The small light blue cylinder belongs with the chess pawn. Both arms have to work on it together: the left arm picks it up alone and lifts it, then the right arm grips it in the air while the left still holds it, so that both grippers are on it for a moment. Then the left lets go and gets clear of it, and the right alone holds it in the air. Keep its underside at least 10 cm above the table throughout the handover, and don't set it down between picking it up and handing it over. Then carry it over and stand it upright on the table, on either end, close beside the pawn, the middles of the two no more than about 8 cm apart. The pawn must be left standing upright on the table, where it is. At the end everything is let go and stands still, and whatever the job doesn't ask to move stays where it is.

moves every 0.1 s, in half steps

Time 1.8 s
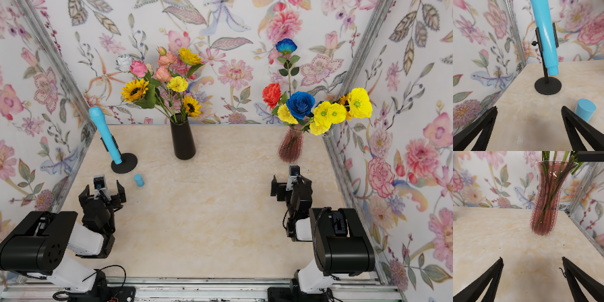C550 R558696387500526596600495502094 L388691374461510592591521536093

L512504505491506495471
L525506508482510491471
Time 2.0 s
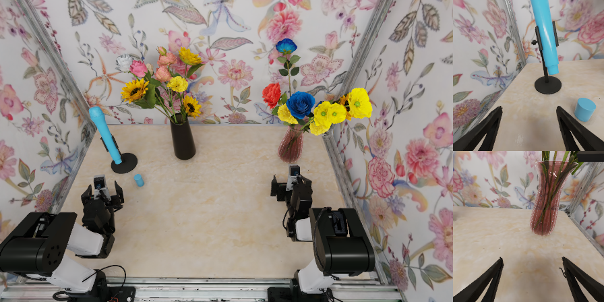C550 R558696387500526596600495502094 L389691374462512592591521535072

L541510515470516486485
L555524522458522480500
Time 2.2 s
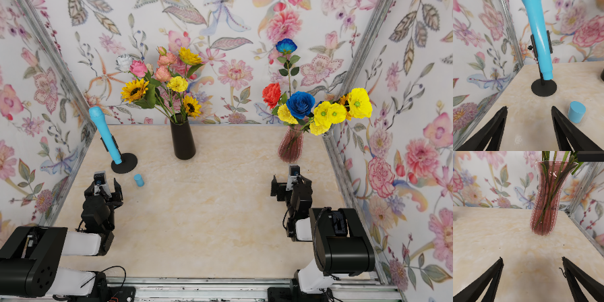C550 R558696387500526596600495502094 L392687376466514593593519531065

L559548521445524478500
L560566516437526477500
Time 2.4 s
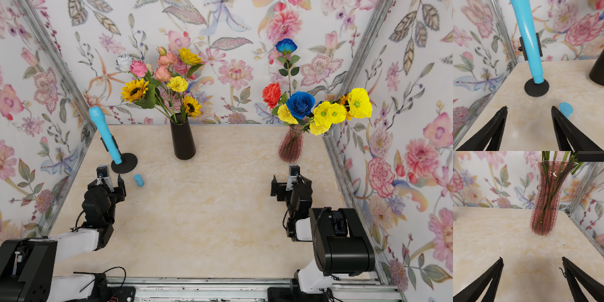C550 R558696387500526596600495502094 L396687379472524593595518524065

L560576510434526477500
L560570507436526475500
